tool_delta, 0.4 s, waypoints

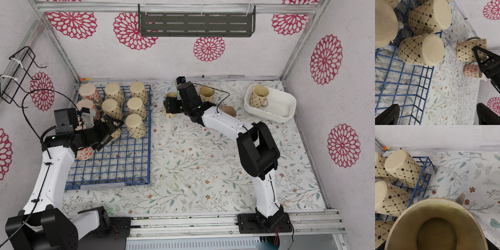R -57 765 589, -49 59 64, 87 33 36, 76. L -270 714 412, 50 64 58, 63 -73 27, 90. Camera 913, 1 85 52, 100 -1 0

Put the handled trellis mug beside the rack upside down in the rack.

R530479447516515530458 L488544510476498495501
